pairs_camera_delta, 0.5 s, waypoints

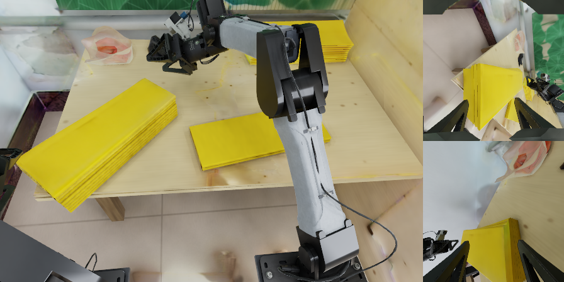R -142 -212 701, -92 22 32, 34 7 94, 79. L -378 56 489, 3 -27 96, 37 -89 -26, 78. Camera 569, 5 -60 -80

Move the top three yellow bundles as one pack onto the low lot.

R: position x=-5 y=+24 z=+24 rotation rx=-0.3 ry=-0.5 rz=-0.1 grip=-1 | L: position x=+1 y=+16 z=+25 rotation rx=+0.3 ry=+0.0 rz=+0.1 grip=+1
